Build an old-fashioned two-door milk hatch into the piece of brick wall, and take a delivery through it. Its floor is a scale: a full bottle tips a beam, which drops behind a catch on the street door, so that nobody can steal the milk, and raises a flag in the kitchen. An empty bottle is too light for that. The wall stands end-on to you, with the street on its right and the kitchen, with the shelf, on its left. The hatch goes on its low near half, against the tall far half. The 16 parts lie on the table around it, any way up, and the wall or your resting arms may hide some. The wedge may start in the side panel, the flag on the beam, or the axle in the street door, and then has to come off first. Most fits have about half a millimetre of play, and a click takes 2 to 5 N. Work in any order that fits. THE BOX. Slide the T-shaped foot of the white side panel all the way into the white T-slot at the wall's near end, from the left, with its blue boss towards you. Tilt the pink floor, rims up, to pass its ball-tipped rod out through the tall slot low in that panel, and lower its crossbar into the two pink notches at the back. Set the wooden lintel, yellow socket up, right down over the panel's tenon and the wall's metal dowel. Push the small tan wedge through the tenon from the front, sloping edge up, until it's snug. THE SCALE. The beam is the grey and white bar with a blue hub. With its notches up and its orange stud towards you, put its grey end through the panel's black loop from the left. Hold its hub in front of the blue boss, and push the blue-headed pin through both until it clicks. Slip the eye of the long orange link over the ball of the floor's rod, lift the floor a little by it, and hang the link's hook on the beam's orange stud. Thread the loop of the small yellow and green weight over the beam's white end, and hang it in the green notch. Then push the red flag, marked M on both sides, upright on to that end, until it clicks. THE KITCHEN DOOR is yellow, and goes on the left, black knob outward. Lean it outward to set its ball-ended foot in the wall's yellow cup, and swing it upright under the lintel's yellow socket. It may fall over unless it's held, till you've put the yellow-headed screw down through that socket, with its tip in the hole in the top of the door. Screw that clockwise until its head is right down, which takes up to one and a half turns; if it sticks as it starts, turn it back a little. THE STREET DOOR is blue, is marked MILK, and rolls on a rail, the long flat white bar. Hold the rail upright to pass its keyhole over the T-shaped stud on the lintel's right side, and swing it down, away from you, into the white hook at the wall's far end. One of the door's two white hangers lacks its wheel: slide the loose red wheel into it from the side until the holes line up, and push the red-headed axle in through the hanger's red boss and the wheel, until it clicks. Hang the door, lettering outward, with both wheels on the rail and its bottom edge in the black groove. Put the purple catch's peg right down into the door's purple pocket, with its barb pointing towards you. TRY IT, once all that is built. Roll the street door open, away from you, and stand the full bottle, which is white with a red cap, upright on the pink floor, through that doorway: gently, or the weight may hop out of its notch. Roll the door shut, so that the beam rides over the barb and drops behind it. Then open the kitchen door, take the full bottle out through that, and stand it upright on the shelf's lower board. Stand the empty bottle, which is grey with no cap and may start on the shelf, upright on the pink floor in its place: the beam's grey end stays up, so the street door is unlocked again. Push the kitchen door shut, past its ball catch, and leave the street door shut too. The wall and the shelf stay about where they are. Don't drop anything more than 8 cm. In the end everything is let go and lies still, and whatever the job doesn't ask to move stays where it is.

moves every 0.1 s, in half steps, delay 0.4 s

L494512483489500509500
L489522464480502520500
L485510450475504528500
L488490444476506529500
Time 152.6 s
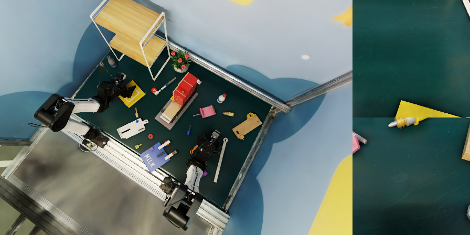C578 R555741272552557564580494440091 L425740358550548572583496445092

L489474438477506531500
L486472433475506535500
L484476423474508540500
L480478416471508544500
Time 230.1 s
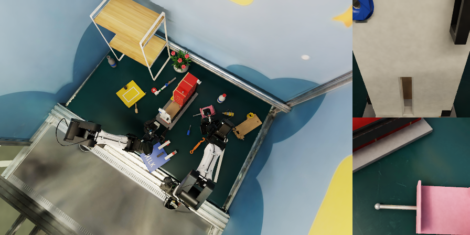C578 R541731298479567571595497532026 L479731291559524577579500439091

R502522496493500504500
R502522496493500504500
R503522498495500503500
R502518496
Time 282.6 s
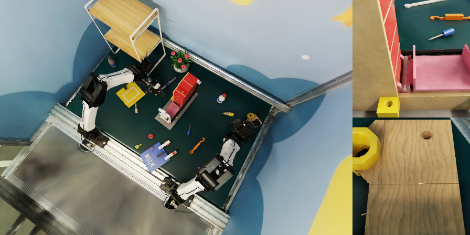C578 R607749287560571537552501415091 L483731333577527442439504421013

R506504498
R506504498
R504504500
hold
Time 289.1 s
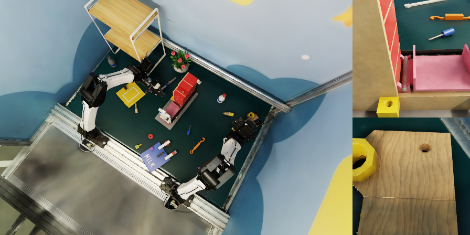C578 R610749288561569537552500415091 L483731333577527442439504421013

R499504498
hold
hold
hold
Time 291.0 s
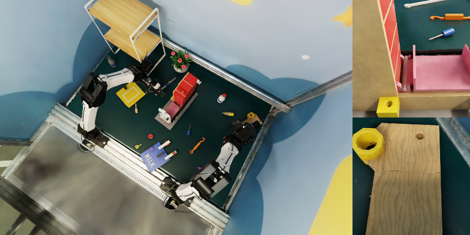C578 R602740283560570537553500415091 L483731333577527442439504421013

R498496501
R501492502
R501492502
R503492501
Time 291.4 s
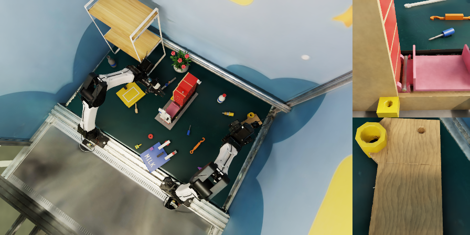C578 R600740282559572537553500415091 L483731333577527442439504421013

R503494501
hold
hold
hold
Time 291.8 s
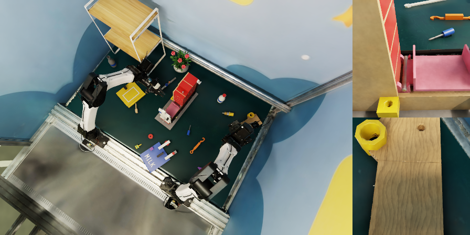C578 R600740282559572536552500415091 L483731333577527442439504421013

R486482492501500497500
R472464482
R474466486
R487474494
hold
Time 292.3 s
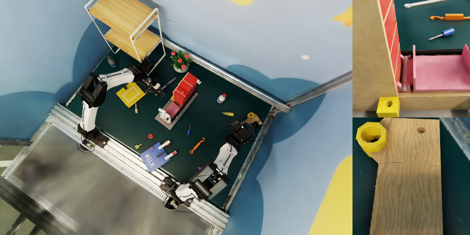C578 R600739282560572537552500415091 L483731333577527442439504421013

R498516497
R498516497
R498516497
R499516498
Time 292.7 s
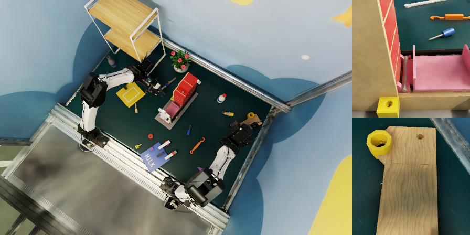C578 R597733281561569538552500415091 L483731333577527442439504421013

R499514498
R499514498
R500512500
R500512500
R500508500
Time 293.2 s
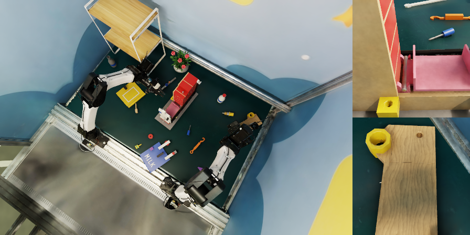C578 R596733280561570538552500415091 L483731333577527442439504421013

hold
hold
hold
hold
R522516512503504498500
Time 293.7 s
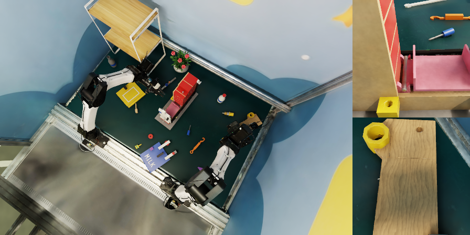C578 R596735280560571537552500415091 L483731333577527442439504421013

R543532523505508497500
R544530524505508497500
R549520528506506494500
R548502531509506492500
R551496536510504489500
R542496528509504492500
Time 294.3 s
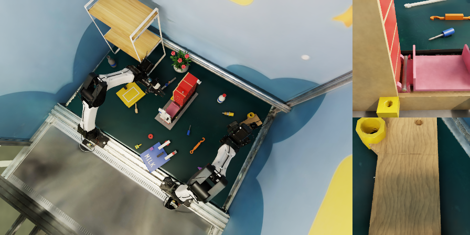C578 R598741281559573534551499414091 L483731333577527442439504421013

R534498521507502493500
R533496519507502493500
R533492522507502493500
R531492518506502494500
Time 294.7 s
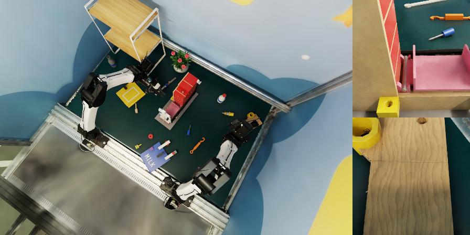C578 R602746285560573533549499413091 L483731333577527442439504421013

R529492515506502494500
R527494513506502494500
R529496512506500494500
R528498511504500495500
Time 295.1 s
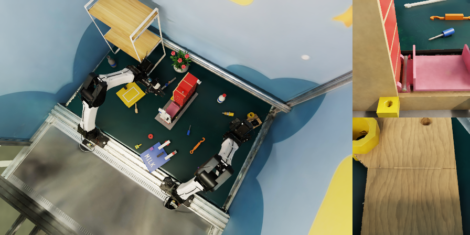C578 R604749287560573533549499413091 L483731333577527442439504421013

R524496508
R520494506
R517492504
R517492504
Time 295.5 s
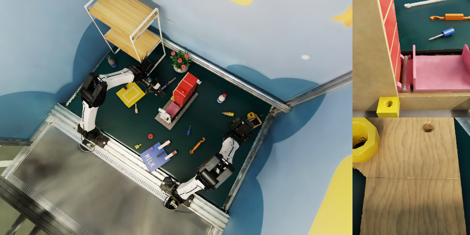C578 R606750288561572533549499413091 L483731333577527442439504421013

R515492502
R515492502
R514492503
R509492504
R504492507
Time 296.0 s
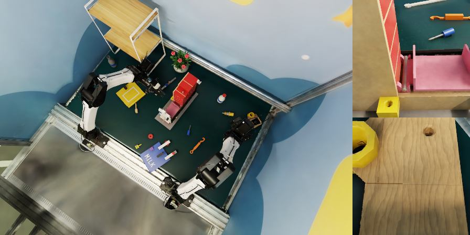C578 R607751289561572533548499413091 L483731333577527442439504421013

R502494506
R500494504
R500496504
hold
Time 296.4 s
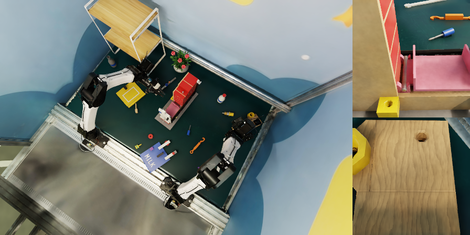C578 R609751288562571533548500412091 L483731333577527442439504421013

hold
hold
hold
hold
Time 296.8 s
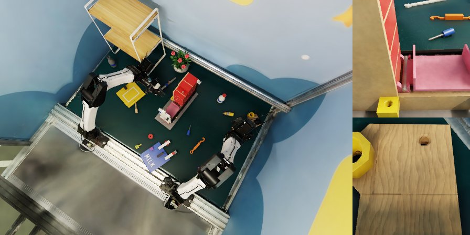C578 R609750289562571534548500412091 L483731333577527442439504421013

R497500499501500502470
R497500499501500502470
R497500499501500502460
R499500498500502500461
R499500498500502500461
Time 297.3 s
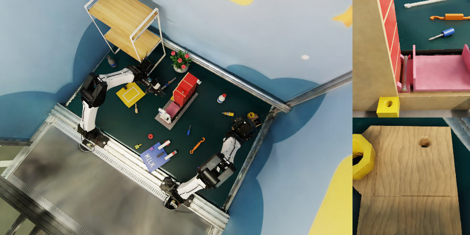C578 R609750289562570534548500413091 L483731333577527442439504421013

R499500498500502500461
hold
hold
hold
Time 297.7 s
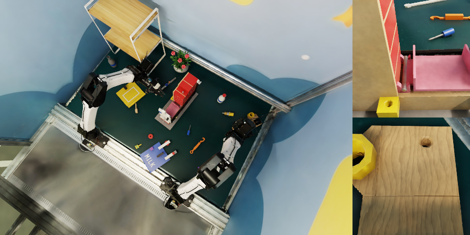C578 R609750289562570535549500413070 L483731333577527442439504421013

hold
hold
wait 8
R487474499498498504490 L500494504501494497500
R473448498496498505490 L503486508500488493500
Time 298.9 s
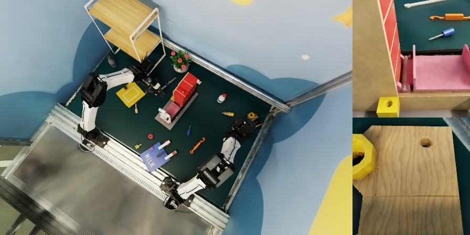C578 R609750289562570534548500412070 L483731333577527442439504421013

R450432503496496505490 L500482504500484493500
R432420508499494503490 L500460507502484489500
R420412520503492498490 L504436514509484485500
R442430518505494497490 L506434517512488485500
R446436515505494497490 L501442513510486486500
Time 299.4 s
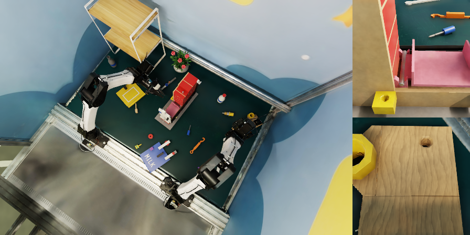C578 R609750288562571533548500412070 L482733332577527442440501420013

R442440509503496498490 L496450509507484489500
R426438507502494499490 L490456504505482490500
R443438508502496496490 L496452509507484489500
R441432516504494495490 L499446510509484487500
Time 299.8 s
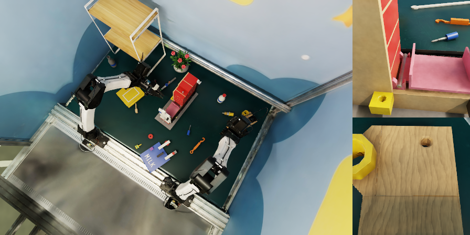C578 R597741291559573535551500414070 L481732331581524447446499416013

R439434513504494495490 L497444507509482487500
R426436507503494498490 L491446501508480486500
R441444504 L495448503509484487500
R440440507503496498490 L496444505508480486500
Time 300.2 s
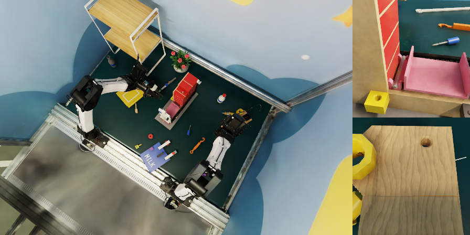C578 R587736291557574536554499416070 L479731330584522451451497413013

R439440505503496498490 L494442506508476486500
R428438506501496497490 L487442499505474485500
R439444505 L493442504508478486500
R439442505503496498490 L493438504506474484500
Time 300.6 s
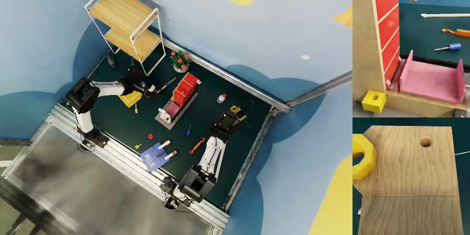C578 R576730294555574538557499418070 L477729328588520457457495410013

R440442503503498498490 L487438501504470483500
R429436505503496498490 L480438494501466483500
R446440504505496497490 L487440501504472483500
R443434508505496497490 L489436505505470482500
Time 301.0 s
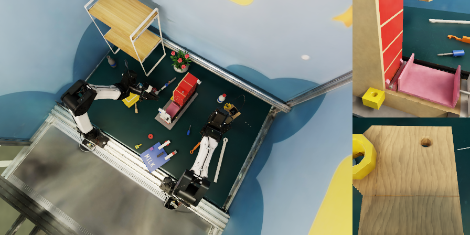C578 R566724296554574540560499420070 L475727327592518465466493406013

R443430508505498497490 L487438501504466483500
R433422510506496494490 L479442492499462484500
R448424512508496495490 L486444500502470485500
R447420510508496495490 L489442505504466483500
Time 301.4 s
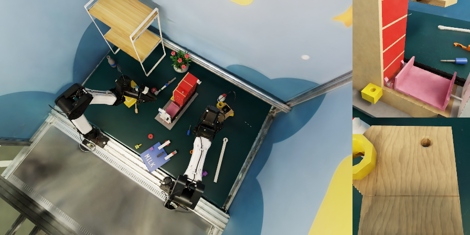C578 R555720296552575541563498423070 L471725324596516476477489403013

R446420508508498495490 L488444503502464485500
R434418509507498496490 L483448492498460485500
R447428505507498496490 L487448499502468485500
R447426505508498497490 L491446501502464485500
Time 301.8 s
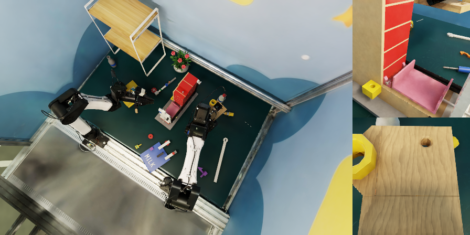C578 R545716298550576542566497425070 L468722321598515488490485402013

R446426501507498496490 L491448496500460486500
R436420503507496496490 L489448483498456485500
R448430504507496496490 L490450495499464484500
R448432504508498497490 L492452503499462484500
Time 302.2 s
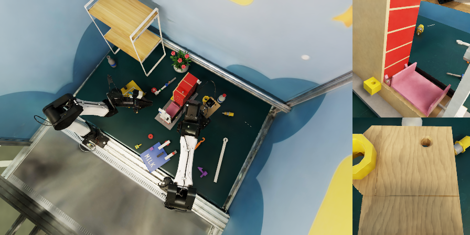C578 R535710300549576544569497428070 L466721318599514500503481402013

R449434502505500497490 L492456503500462486500
R438428506505498497490 L493452485498460485500
R448442507505498497490 L491452494500468486500
R448462512502498496490 L489458502499466487500
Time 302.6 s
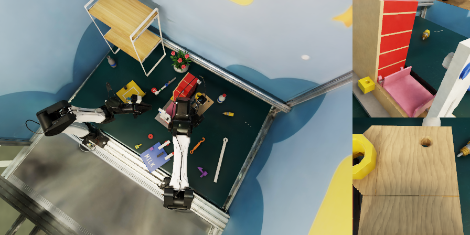C578 R525703302547575547572498431070 L466718312598514512515478404013

R448478514501498494490 L488466503497464488500
R435474525503496493490 L489468490495464489500
R441472523505496497490 L489466493497470488500
R441478523507496496490 L486462500496468486500
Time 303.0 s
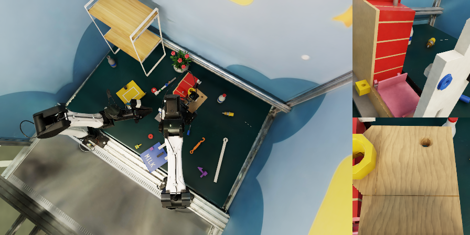C578 R515693304545573552574501433070 L467715307597511522524477406013

R443490522506496494490 L486462500494466487500
R432502527505496492490 L489460486494468487500
R441502526503494493490 L490458495496472486500
R466494517 L495450492494468483500
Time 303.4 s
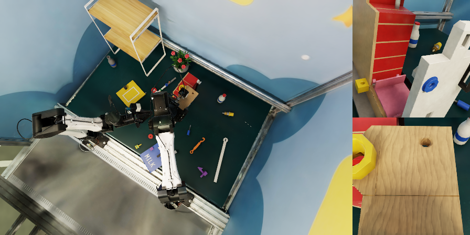C578 R504692308543572554577501436070 L467714302594511532533475409013

R495484508505502497490 L499444487493468481500
R509476504507506496490 L500444488495474482500
R509476504507506496490 L497450495496476483500
R509478504505504497490 L496460500496478486500
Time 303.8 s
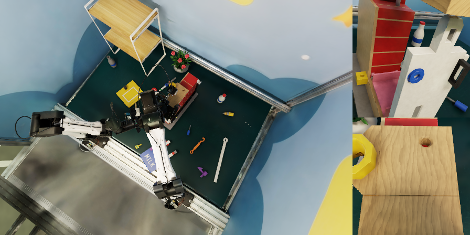C578 R493694311541572556580500441070 L467714297591512539541473413013

R508478505505504497490 L500460493496482486500
R507482503 L502462492496484486500
R506494501 L499470503495486489500
R504504500 L499474503496488490500
